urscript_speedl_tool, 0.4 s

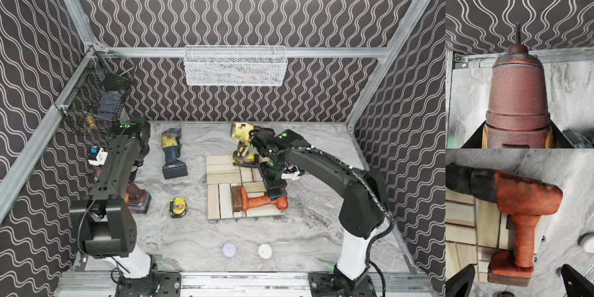R 164 741 425, -2 100 1, 23 2 -97, 90. L -338 662 416, -58 81 1, 5 2 100, 51. Camera 876, 0 78 63, 100 0 0

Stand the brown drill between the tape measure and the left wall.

speedl(in_tool([0.001, 0.000, 0.000, 0.01, 0.00, 0.01]), a=5) # right
rq_move(0) # right
speedl(in_tool([-0.026, 0.000, 0.005, -0.01, -0.13, 0.00]), a=5) # left
rq_move(228) # left
